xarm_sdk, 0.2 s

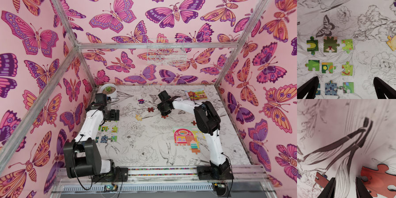R 437 -21 20, 33 22 -92, -76 -52 -39, 35. L 320 332 141, 42 0 -91, 0 -100 0, 92. Camera -137 90 879, 63 -1 -77, -2 -100 0
right.set_servo_cartesian([437.0, -20.7, 20.1, -156.8, -0.5, -55.5])
right.set_gripper_position(319)
left.set_servo_cartesian([319.5, 331.8, 141.1, 179.9, -24.7, 0.0])
left.set_gripper_position(850)

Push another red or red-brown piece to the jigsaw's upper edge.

right.set_servo_cartesian([423.5, -26.3, 17.5, -159.4, 0.1, -54.4])
right.set_gripper_position(327)
left.set_servo_cartesian([319.5, 331.9, 141.1, 179.9, -24.6, 0.1])
